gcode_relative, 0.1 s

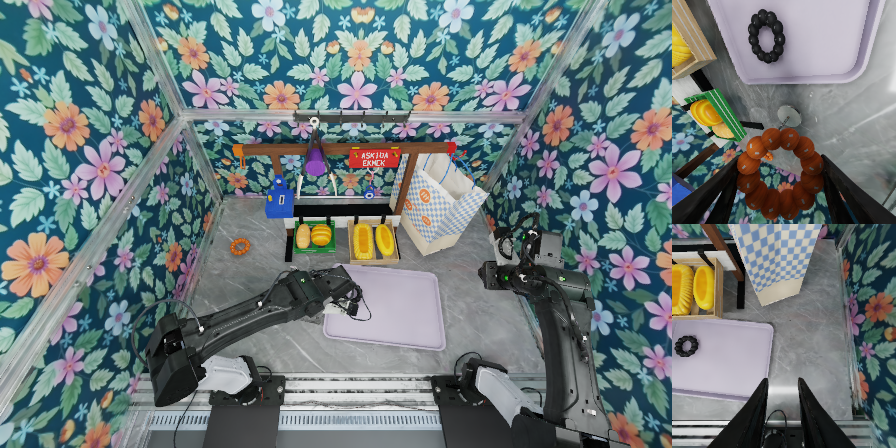R 232 -334 256, 56 1 -83, 0 -100 -1, 33. L 204 127 165, 48 5 -88, -85 26 -45, 75. Camera -127 72 901, 63 -1 -78, 0 -100 1

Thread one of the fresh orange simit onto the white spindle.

T1 G91 G1 X0.0 Y0.0 Z0.0 A0.0 B0.0 C0.0 S32.5
T2 G91 G1 X3.9 Y1.8 Z-2.2 A3.5 B-1.9 C0.7 S70.9
